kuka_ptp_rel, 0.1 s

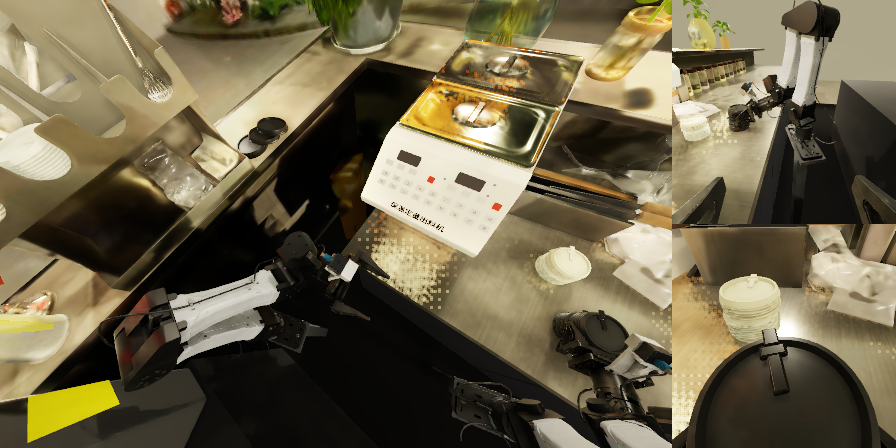R joints -64 82 8 35 -51 -30, 229 -477 62, 92 -10 -39, -12 -99 -4, 90. L joints -33 68 24 44 69 -1, 143 28 243, -21 -98 -1, -98 21 2, 94. Camera 68 12 728, 39 27 -88, 31 -94 -15

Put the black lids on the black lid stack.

R: PTP_REL {A1 0.01, A2 0.55, A3 -0.17, A4 0.79, A5 -0.01, A6 0.01}
R: GRIP(84.9)
L: GRIP(94.6)
